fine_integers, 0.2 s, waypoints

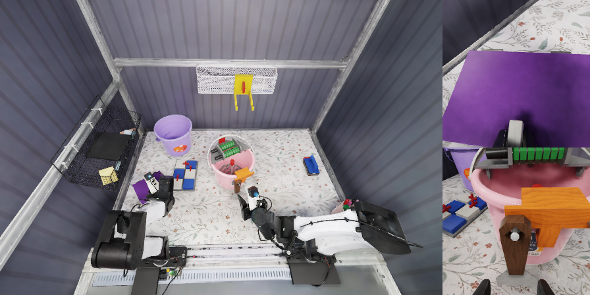R 199 -37 156, 88 39 -28, 41 -91 0, 39. L 277 388 61, 56 60 -57, 68 -73 -10, 15. Camera -141 71 878, 64 -2 -76, -2 -100 1
19871,-3712,15552,-22773,-4804,-17083,3855,27749,38778,6139,-23157,-8447,-11500,1465

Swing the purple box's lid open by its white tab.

19871,-3703,15551,-22774,-4821,-17079,3796,27694,38853,6245,-23032,-8514,-11533,885
